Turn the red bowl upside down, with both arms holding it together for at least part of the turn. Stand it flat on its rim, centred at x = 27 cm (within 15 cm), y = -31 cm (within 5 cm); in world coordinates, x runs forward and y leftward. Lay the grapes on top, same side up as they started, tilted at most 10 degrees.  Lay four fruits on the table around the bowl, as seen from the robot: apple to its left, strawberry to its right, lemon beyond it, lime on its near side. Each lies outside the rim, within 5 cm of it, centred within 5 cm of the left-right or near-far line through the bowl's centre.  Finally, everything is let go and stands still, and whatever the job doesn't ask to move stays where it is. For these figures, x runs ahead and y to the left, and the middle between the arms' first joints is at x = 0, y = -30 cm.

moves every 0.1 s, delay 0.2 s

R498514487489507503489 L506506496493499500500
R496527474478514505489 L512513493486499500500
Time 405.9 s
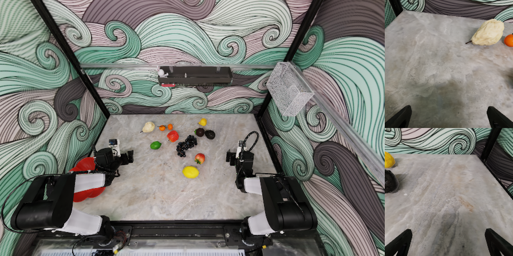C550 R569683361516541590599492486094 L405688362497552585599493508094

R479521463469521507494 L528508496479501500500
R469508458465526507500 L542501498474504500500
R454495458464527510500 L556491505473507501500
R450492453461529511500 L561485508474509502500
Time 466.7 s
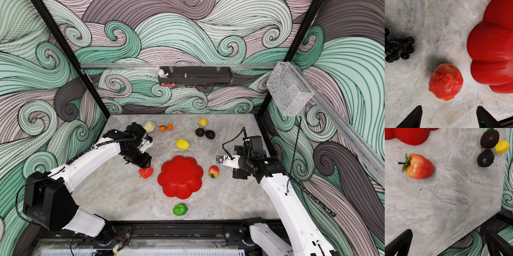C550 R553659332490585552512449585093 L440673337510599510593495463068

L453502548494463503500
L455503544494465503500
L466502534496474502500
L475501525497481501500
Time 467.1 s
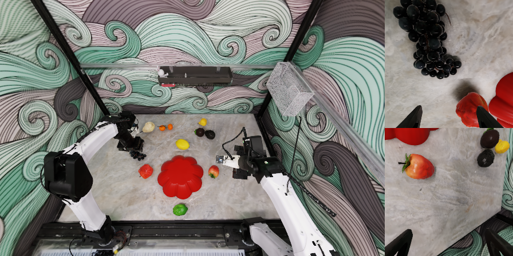C550 R553659332490585552512449585093 L426675355504599509600496497068

L488499512498490500500
L496496506499496500500
L498496501
L499497499
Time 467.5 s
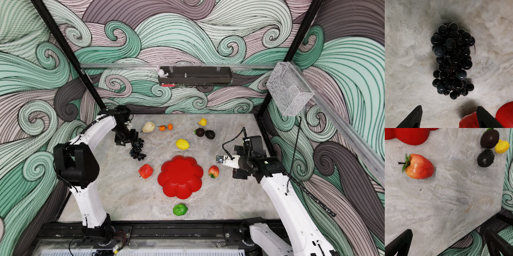C550 R553659332490585552512449585093 L417676366502600509598497518068

L499498499
L499498499
L499498499
L499498499
L499498499
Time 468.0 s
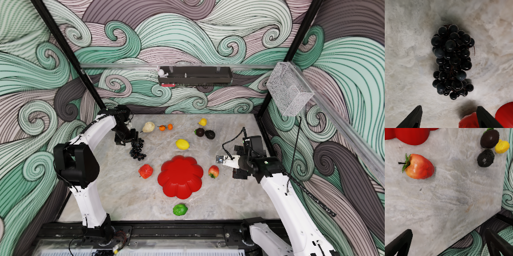C550 R553659332490585552512449585093 L417676367502600509598497518068

hold
hold
hold
hold
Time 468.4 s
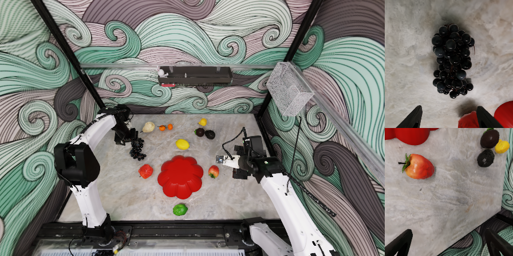C550 R553659332490585552512449585093 L417675367502600508598497519068

hold
hold
L500506507503502500523
L500513513506504500523
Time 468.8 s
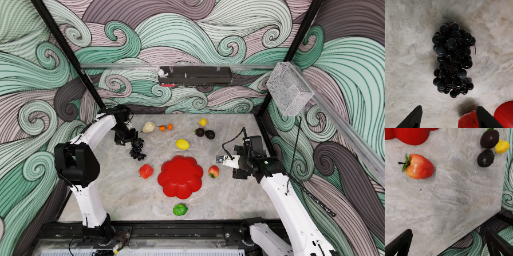C550 R553659332490585552512449585093 L417675366501600507598497520068

L501530514506504500512
L501546513505504500500
L500550509503503500500
L500548508502502500500
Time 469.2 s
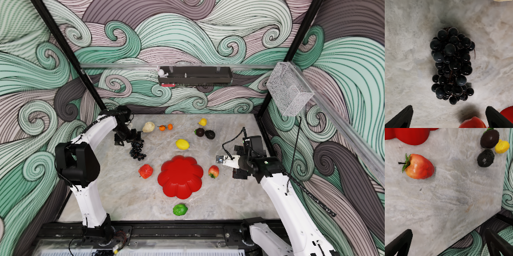C550 R553659332490585552512449585093 L417678368501599510598497519090

L500537506
L500529504502502500500
L500518500500502500500
L500511497499502500500
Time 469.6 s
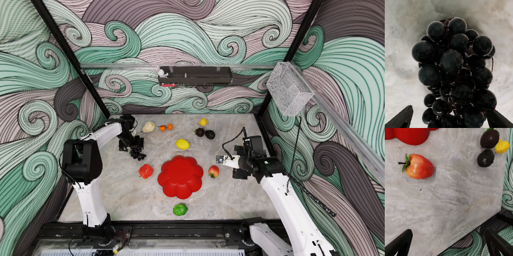C550 R553659332490585552512449585093 L417694368501600508598497518090

L500506496
L500505496
L500505496
L500505496
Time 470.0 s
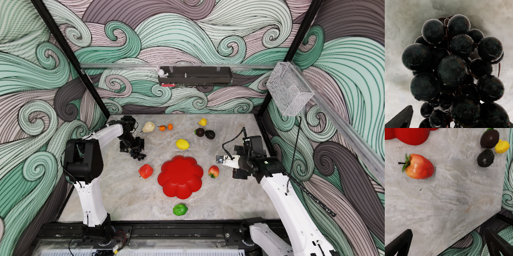C550 R553659332490585552512449585093 L417696368501600508598497518090

L500505496
L500505496
L500503497
L500501499
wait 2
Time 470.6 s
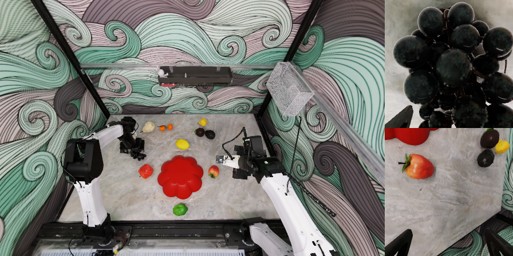C550 R553659332490585552512449585093 L417698367501600507599498517090

L500498501
L500498501
L500498500
L500498500
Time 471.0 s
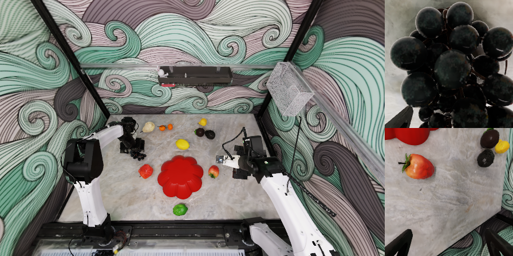C550 R553659332490585552512449585093 L417698367501600507599498516090

L500498500500499500495
L500498500500499500495
L500498500500499500491
L500498500500500500491
L500498500500500500491
L500498501500500500491
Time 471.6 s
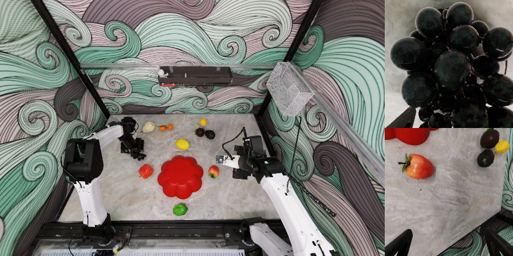C550 R553659332490585552512449585093 L417698367501600507599498516083

L500498501500500500491
L500498501501500500491
L500498501501500500491
L500498501501500500491
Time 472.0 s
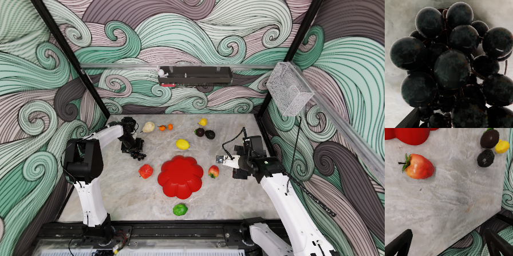C550 R553659332490585552512449585093 L417698367501600507599498516068

L500498501501500500491
L500498501501500500491
L500498501501500500491
L500498501500500500495
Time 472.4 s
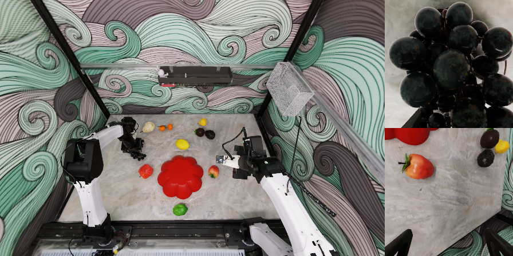C550 R553659332490585552512449585093 L417698367502600507599497516060

L500498500500500500495
L500498501500500500495
L500498501501500500506
L499489494497499500500
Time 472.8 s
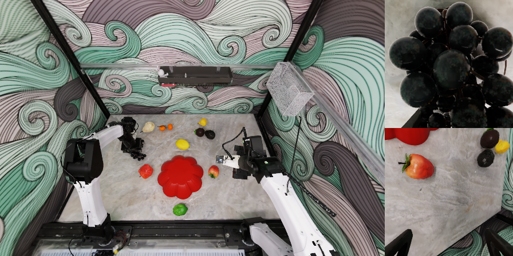C550 R553659332490585552512449585093 L417698367502600507599497516060

L499480487494499500500
L500458484493498500500
L502440484494496501500
L519434481498495501500
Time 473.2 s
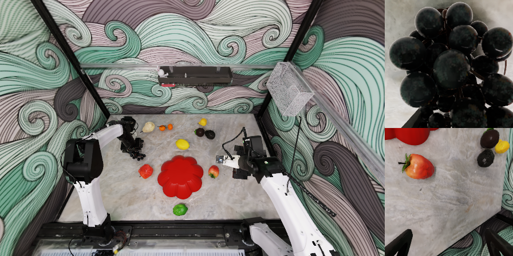C550 R553659332490585552512449585093 L417697366501600505599498516060

L536439475501494501500
L556461466501495500500
L569479464501495500500
L570495461500495500500
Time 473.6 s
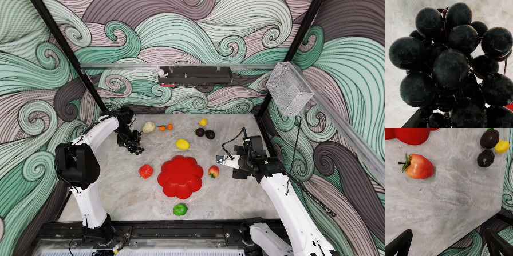C550 R553659332490585552512449585093 L422675363501600508598498520060

L567504456498493501500
L564505455497493501500
L563503455498493501500
L562502455499493501500
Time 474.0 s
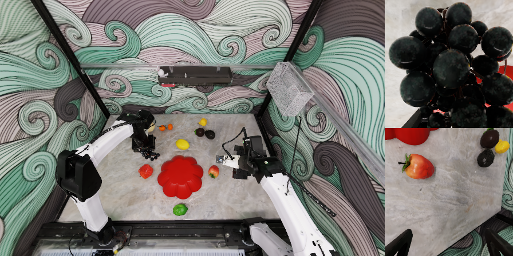C550 R553659332490585552512449585093 L447671351501600509598497518060

L561502453498493502500
L564504458499494501500
L569506463501495499500
L558523478502497499500
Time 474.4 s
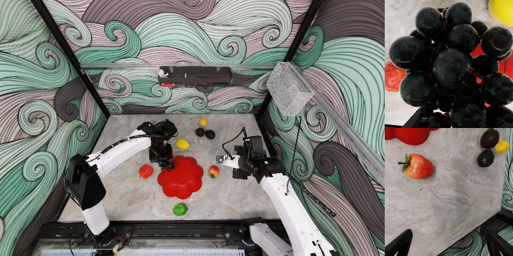C550 R553659332490585552512449585093 L467671338502600509598496518060

L544543487501499499500
L520548495500499502500
L504547499498500504500
L498533498498500505500
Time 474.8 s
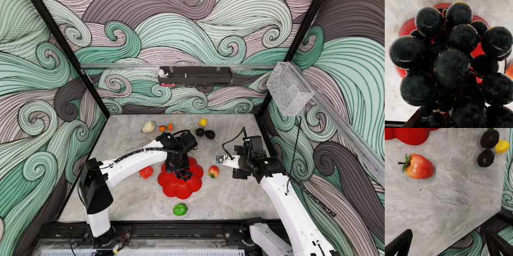C550 R553659332490585552512449585093 L488672327506599511598492516060

L496523497497500505500
L496517497498500505500
L496516497498500505500
L496516497498500505500
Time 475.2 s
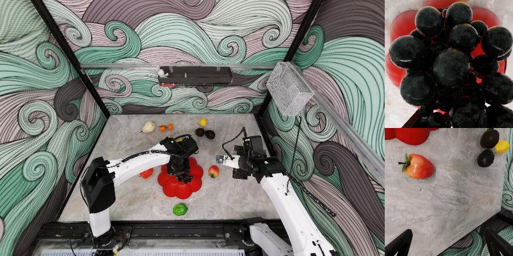C550 R553659332490585552512449585093 L488679326505599510598494517060

L496516497498500505500
L497516497498500505500
L497515497498500504500
L498510498499500503500
L499504500
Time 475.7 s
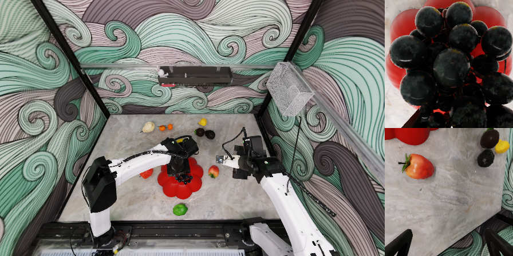C550 R553659332490585552512449585093 L487682326502600509599496517060

hold
hold
hold
hold
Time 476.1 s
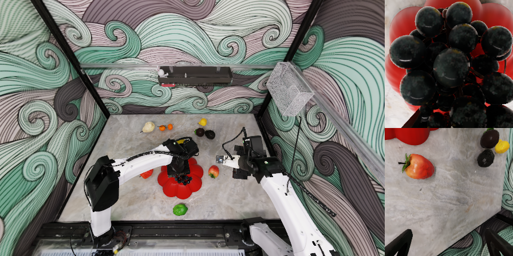C550 R553659332490585552512449585093 L487684326500600508599498517060

L501499500500500500527
L501499500500500499527
L501499500500500499516
hold
hold
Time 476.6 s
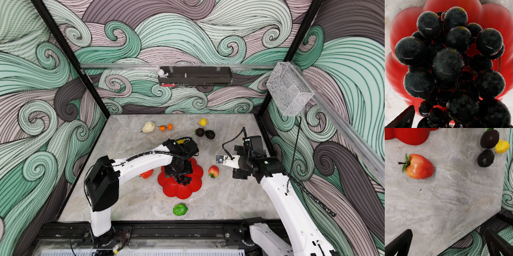C550 R553659332490585552512449585093 L487684326500600508599498517086

hold
L493488493497500503500
L486477486494500506500
L483449484494499507500
L482428483495498507500
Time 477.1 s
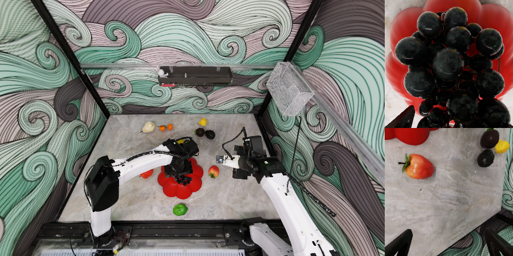C550 R553659332490585552512449585093 L486683326500600508599499517086

L477417495502492501500
L468419504507487496500
L453457514512481492500
L444486525517477487500
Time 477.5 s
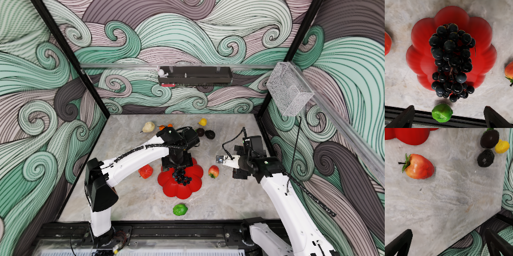C550 R553659332490585552512449585093 L486662326501600509598497520086

L447511517512481491500
L464520511508488494500
L486513507505495497500
L493507499501499499500
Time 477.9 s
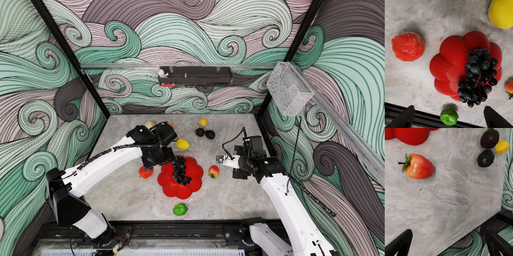C550 R553659332490585552512449585093 L468658328503598517592491538086

L497496500
L497494500
L497494500
L497494500
